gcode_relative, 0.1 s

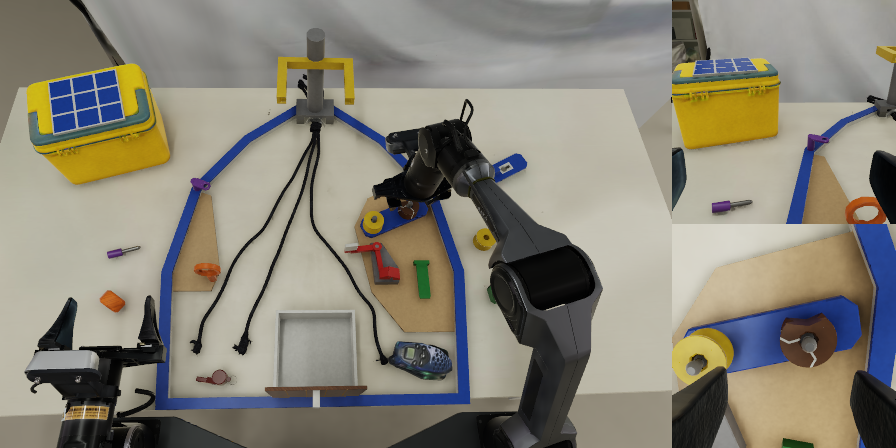R 418 -170 92, 9 3 -100, 17 -99 -1, 66. L 185 299 202, 100 4 -9, 3 -100 -3, 99. Camera 9 14 857, 42 -5 -90, -2 -100 5

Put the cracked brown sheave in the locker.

T1 G91 G1 X1.4 Y-2.1 Z-1.6 A0.0 B0.0 C0.0 S66.5
